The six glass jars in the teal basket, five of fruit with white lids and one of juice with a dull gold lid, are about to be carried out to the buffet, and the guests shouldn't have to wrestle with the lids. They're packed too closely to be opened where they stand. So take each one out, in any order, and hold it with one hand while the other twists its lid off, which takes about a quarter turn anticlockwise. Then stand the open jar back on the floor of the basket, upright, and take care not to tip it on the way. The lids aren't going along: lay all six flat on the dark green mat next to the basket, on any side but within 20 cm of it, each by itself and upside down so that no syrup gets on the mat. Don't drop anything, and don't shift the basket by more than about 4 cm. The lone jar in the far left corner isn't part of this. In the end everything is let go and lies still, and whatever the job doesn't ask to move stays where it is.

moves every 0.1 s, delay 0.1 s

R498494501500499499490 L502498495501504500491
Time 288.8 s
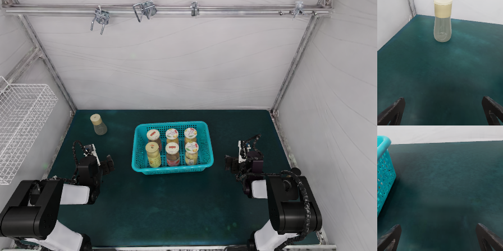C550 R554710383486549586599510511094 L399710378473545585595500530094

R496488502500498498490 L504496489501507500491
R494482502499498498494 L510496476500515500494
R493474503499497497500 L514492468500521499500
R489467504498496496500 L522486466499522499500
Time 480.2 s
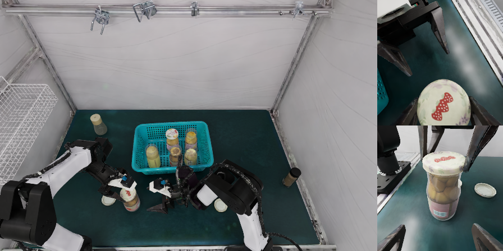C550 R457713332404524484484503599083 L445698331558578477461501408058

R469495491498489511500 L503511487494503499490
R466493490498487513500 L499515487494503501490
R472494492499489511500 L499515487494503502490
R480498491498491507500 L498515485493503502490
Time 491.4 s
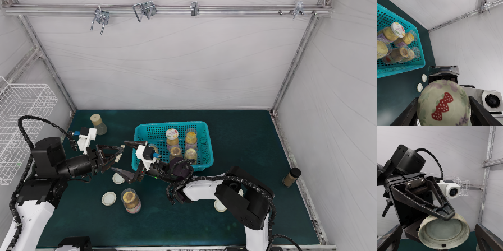C550 R444647343409463519524490597091 L447648346583521551535409480058

R499500504 L502497497
R499500504 L502497497
R499500503 L502497497
R499500502 L502497497
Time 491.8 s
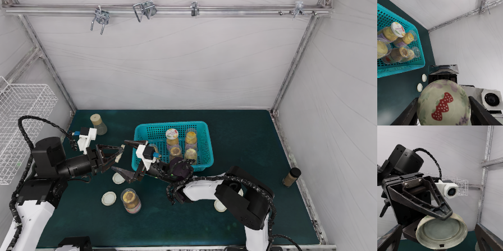C550 R444647344409463520525491596091 L447648345583521551535409480058

R498499502 L502498497
R498500502 L501498498
R498500502 L501498499
R499499502 L500499499
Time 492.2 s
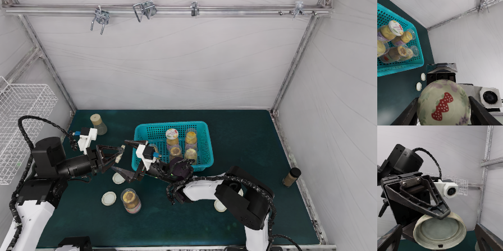C550 R444647344409463520525491596091 L447647345584520550534408479058

R499499501
R499499501
R498499501
R499499501
R499499501499500500460
R499499501499500500460
R499499501499500500469
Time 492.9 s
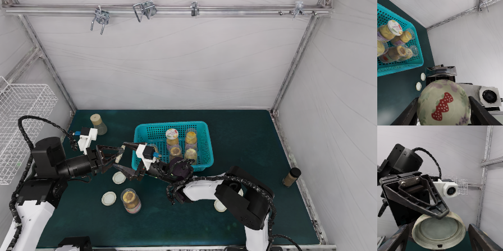C550 R444647344409463520525491596058 L447647345584520550534409479058

R499499501499500500485
R499499501499500500485
R499499501499500500485
R499499501 L500499500500500500519
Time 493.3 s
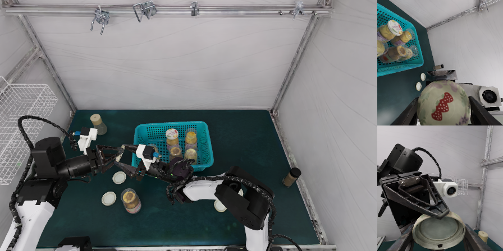C550 R444647344409463520525491596058 L447647345584520550534408479058

L500499500500500500519
L500499500500500500516
hold
hold
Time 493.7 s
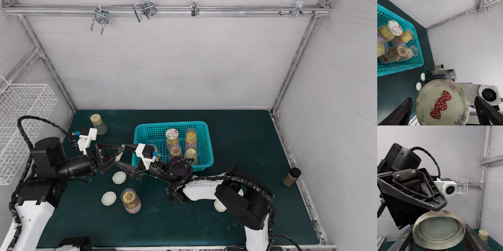C550 R444647345409464521525493597058 L447647345584520550534409478076

hold
R513493493503498503490 L496502499499501502512
R525487487504497505490 L492504497499501503512
R526487486504496506490 L493505497498502503507
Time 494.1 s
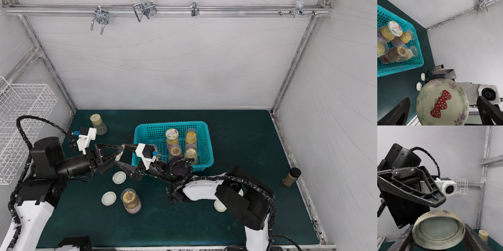C550 R445645343410462520524493597058 L446646345584520551536409477087

R533500489500498502490 L498519496497500508500
R536516496496500498490 L503531496497499513500
R538528499493501494490 L504538497497497516500
R539528504489503492490 L505543496499496520500
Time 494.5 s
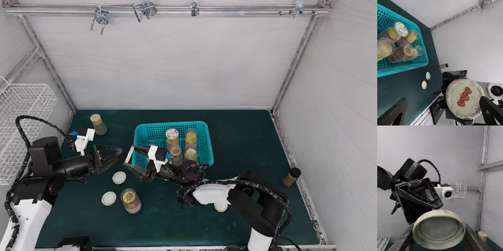C550 R456646341410462521525495597058 L446649343582527550543413476088

R539527507486505490490 L504548495499496523500
R531525507487505490490 L501545496499496521500
R530531509484506487490 L498545496499496522500
R530541513481507484490 L496547495500496524500
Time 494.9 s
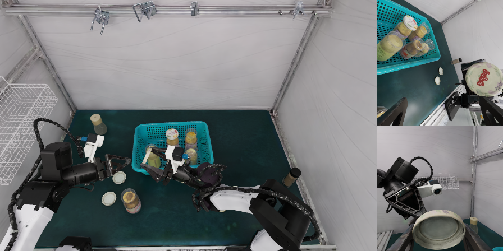C550 R468646341410468529530502595058 L449658341576540551558423473088

R526543513482507485490 L496542495500497521500
R529544513480507484490 L494542494501497523500
R530548513478507483490 L492541493502498524500
R526546511481506484490 L492536494501498521500
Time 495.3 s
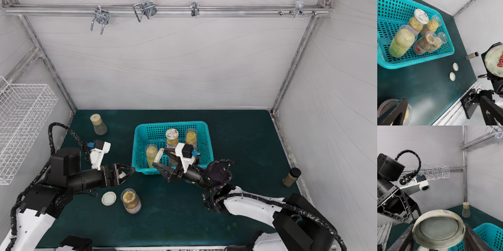C550 R479652345410484541540513591058 L450667337568553551572439468088

R528546509480506484490 L490537493501499522500
R530551508478506483490 L488537492502500524500
R526548506480505484490 L490534493501500520500
R529547505479505483490 L487534491502501522500
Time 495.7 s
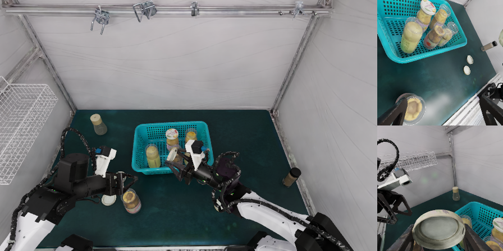C550 R489657348414500551549521584058 L449673334559562552580454463088

R530549505477504480490 L485535491503501525500
R537548507476505479490 L484536489504503528500
R540541505477505481490 L482536489505504529500
R526532500482501486490 L481530494504501523500
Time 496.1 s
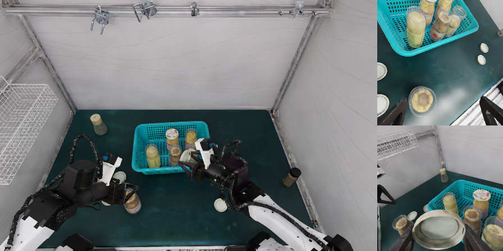C550 R500664352420521556560527575058 L448678330551569552585471455088

R527534498482501486490 L480529495504501523500
R529534498481501486490 L480529494505502524500
R525526499485501489490 L483525495504501520500
R526527499484501489490 L487526499505501517500
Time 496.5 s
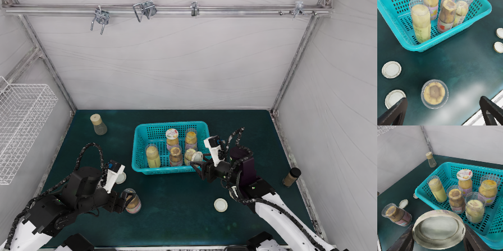C550 R510671354428539558569531565058 L445682328542573555585489449088

R526531499482501488490 L492526504506501515500
R524528501484501489490 L495524504506501512500
R526531502483502488490 L499529510506499508500
R529534502482503488490 L500534517505497504500
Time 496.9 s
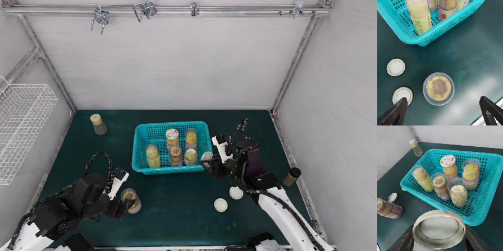C550 R518675355436553556576532557058 L444689327537575555584500445088

R526530502484503489490 L501534517504496503500
R528533503484504488490 L502527514503497502500
R530535503483505487490 L502519511503497501500
R526531503485505489490 L500513509503497500500
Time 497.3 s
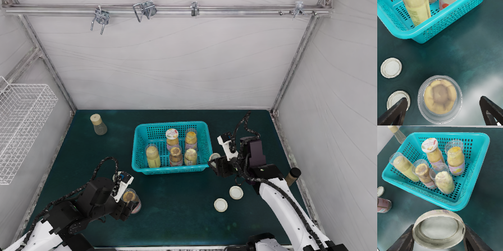C550 R527681358447566552583531546058 L445697330536575556583501445088

R527535504484505488490 L500508507502497499500
R527538504482506488490 L502502505501496498500
R522532503485504490490 L501502504500496498500
R521537503483506490490 L500503504500497499500
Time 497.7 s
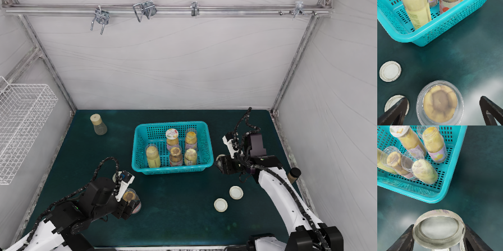C550 R535689361459579546590527534058 L446698331536574557584501446088

R521540502481508490490 L499503504500497500500
R517534502484507492490 L500503503
R519539502482508491490 L499503504500497500500
R520542501481509490490 L499502504501497500500
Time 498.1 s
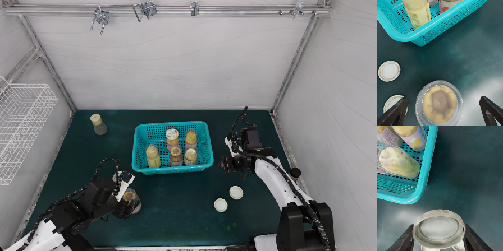C550 R540697363469587538594522525058 L446698330536574556584500446088

R516535501484508492490 L499502504501497500500
R515541499482509491490 L499502504501497500500
R515542497480509490490 L499502504501497500500
R511536497483507492490 L499502504501497500500
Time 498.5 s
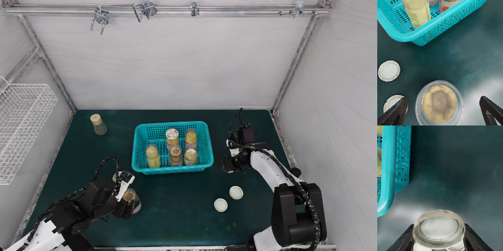C550 R544706366481594529598515514058 L446698331536574556584500446088

R508538494481507492490 L499502503
R505535490482507492490 L499503502
R502535491482507492490 L498503501
R501535488482507492490 L498503500
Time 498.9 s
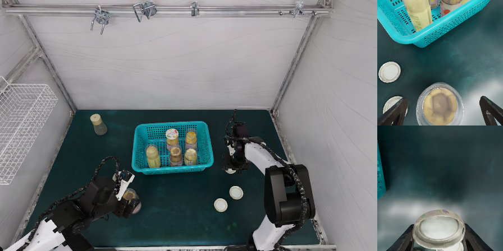C550 R546714369491598519599508506058 L446697331536573558585500447088

R501531485483506493490 L498504500
R500526485484505494490 L498504500
R500524485485504495490 L498504500
R500523484486504496490 L498504499
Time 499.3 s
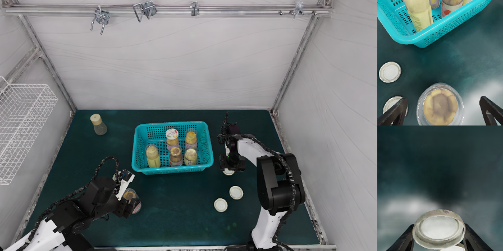C550 R545719369497599511600503500058 L446697332536573558585500447088

R500523483487502496490 L498504499
R499522483487501497490 L498504499
R499521484488500498490 L498504499
R500518484489498498490 L498504499
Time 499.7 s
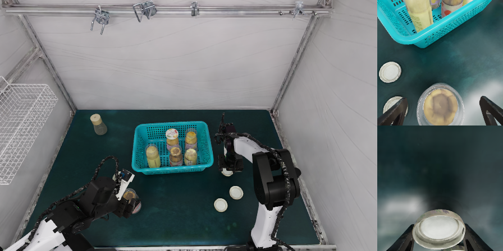C550 R544722370499600508600501498058 L446697332536573558585500448088

R501516482489497499490 L498504499
R501515482490497499490 L498504499
R501515483490497499490 L498504499
R501515483490497499490 L499503499
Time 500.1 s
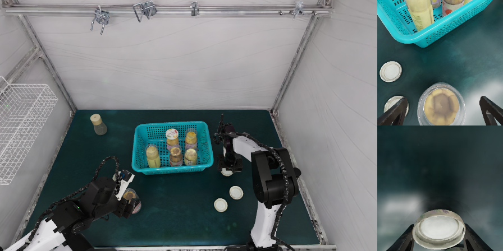C550 R544722370499600507600501498058 L446698332535573558585500448088

R501515483490497499490
R501515483490497499490
R501515482490497499490
R501515482490497499490
R501513484491497499490
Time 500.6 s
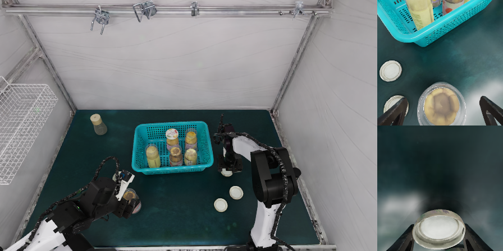C550 R544723369500600505600500499058 L446698331535574558585500448088

R501510486493498500490
R501509487493498500490
R500509487493498500490
R500509487494498500490
R500509488494498500490
R500509488494498500490
R500509488494499500490
R500509488494499500490
R500509488494499500490
R500509488494499500490
R500509488494499500490
R500509488494499500490
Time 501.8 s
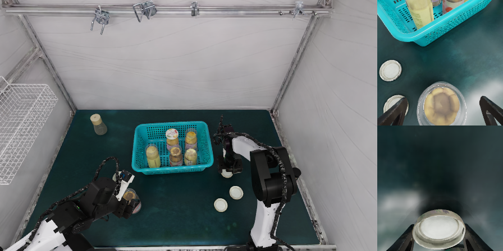C550 R544724368500600503600500499058 L445698331535574558585500448088

R501507490495499500490
R501505492496499500490
R501503494
R500502495
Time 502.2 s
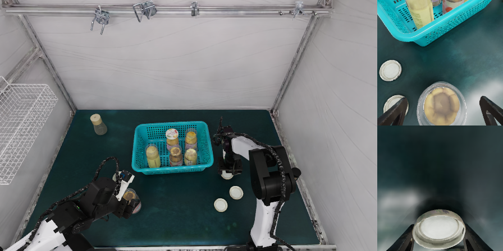C550 R545725367501600500600499500058 L445698331535574558585500448088

R500502496
R500502497
R500502497
R500502497499499500514 L500500500500500500460
R500501497499500500514 L500500500500500500460
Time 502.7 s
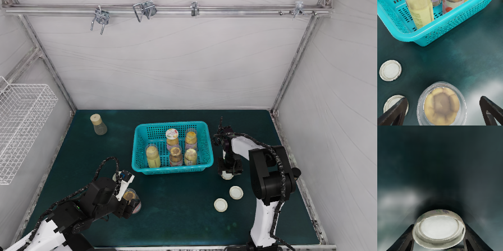C550 R545725367501600500600499500059 L445698331535574558585500448070

R500501497499500500512 L500500500500500500469
R500501497 L500500500500500500486
R500501497 L501500500500500499486
R500502497 L501500500500500499486
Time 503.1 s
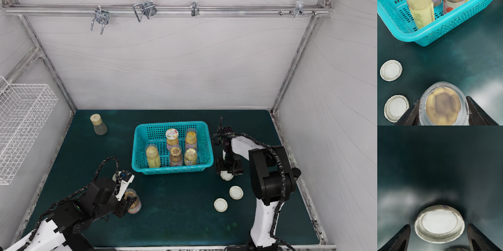C550 R544725366501600500600499500071 L445698332534574558586501448053

R500488497501500501500 L504484504503500497490
R500475498503500501500 L507469509507500494490
R504462495503499501500 L506465509506499494490
R507449495503498501500 L506463508505498494490
R508452497502497501500 L507462509506498494490
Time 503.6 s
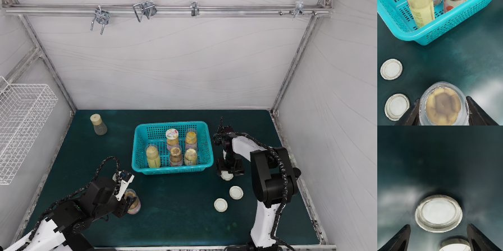C550 R545719364501600499600499502071 L445698331533575557586501448053

R509444496502497502500 L506450510506497493490
R512439491500498503500 L505439509506495494490
R497436488504494508500 L504423513506493494490
R481437489509490512500 L503414517507492494490
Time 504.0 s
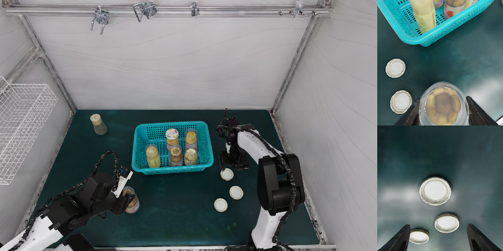C550 R547704364499600501600501505071 L445688331533576557587499451053

R472453487510487514500 L501419519506491495490
R468468490511486514500 L500429519506492496490
R468478494511486513500 L498439518505492497490
R470482495511487513500 L499445523505492497490
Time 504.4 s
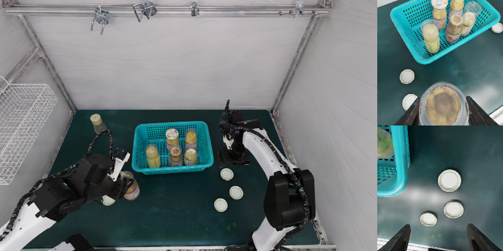C550 R538693359486599508597512519071 L447667337530575559590499456053

R470481496512487513500 L500445529505492496490
R470478497513487513500 L503444533507492496490
R470476497513487513500 L506449539508493495490
R471476498513487513500 L509455542510495494490
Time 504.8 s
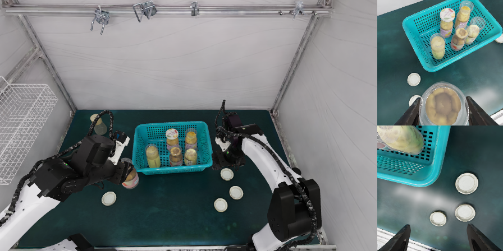C550 R532689356477597513593518531071 L448658345526575560592499461053

R472476498512488513500 L510461546510496494490
R477480499511490511500 L510465539510497493490
R476480499511490511500 L514461543512499492490
R475480498511490512500 L516458547514499491490
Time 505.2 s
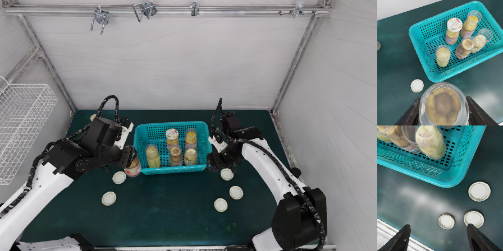C550 R525685355468593516588523541071 L450658355522577560594500466053

R472478497512488513500 L517456554515499491490
R477480499511490511500 L515458546515499492490
R475480499512490512500 L512460547515497493490
R473481499513489513500 L510460548514496493490
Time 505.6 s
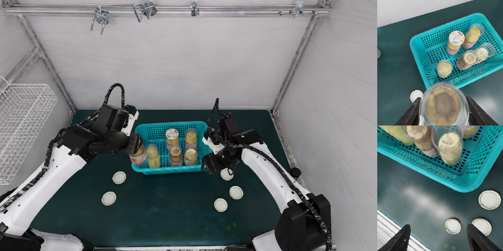C550 R520682353460590518582526551071 L453656366521576561595499468053

R470480497514488514500 L509459555513494493490
R467479496515486515500 L507463559512492494490
R465478497516485517500 L505466558510491496490
R468480498515486516500 L502468549509491496490
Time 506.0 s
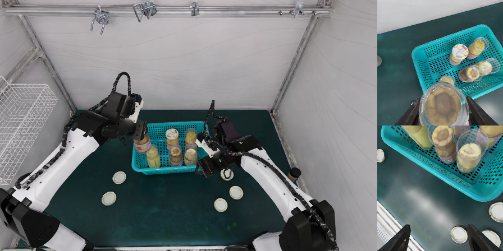C550 R512681349450584519573529562071 L456656381518576562596499473053

R467481498516486516500 L501469547509491497490
R465482497517485517500 L499471545508492497490
R468482498516487516500 L499471539508493497490
R467483498517486517500 L501479540511492496490
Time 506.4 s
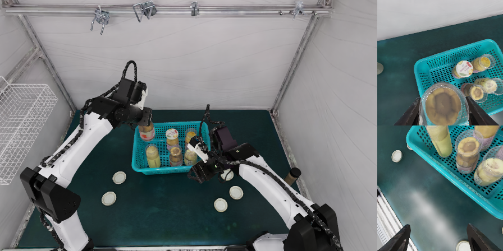C550 R504682346440578518561530573071 L458655395514576564598499479053

R465484498518485519500 L501486539512492495490
R468484498517486517500 L502486536513493495490
R465490497517485518500 L503487530517493492490
R462494498517484519500 L502487520520493491490
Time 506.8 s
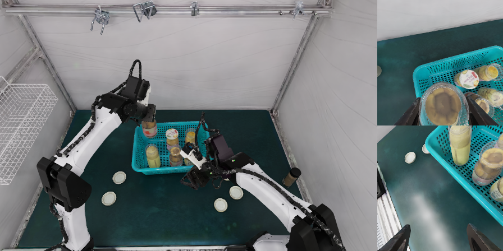C550 R497684343431570517549529582071 L459662402511576564599500483053

R469493499515487517500 L501479514520494491490
R469494499515486517500 L500475512519494492490
R467493499517486519500 L501468517521493491490
R469495498516486518500 L502464517522494491490
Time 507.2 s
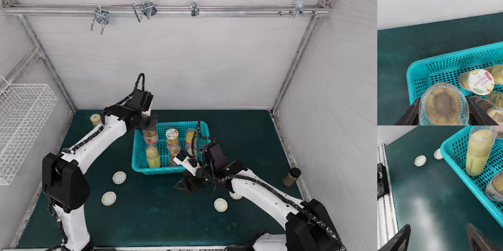C550 R490689341422561513536527589071 L458676402508577563599500488053

R469498495516485518500 L502475515519494492490
R467495497518485520500 L504483515517495493490
R469493496517486519500 L504480515516495494490
R470494495517486519500 L505483516515496494490
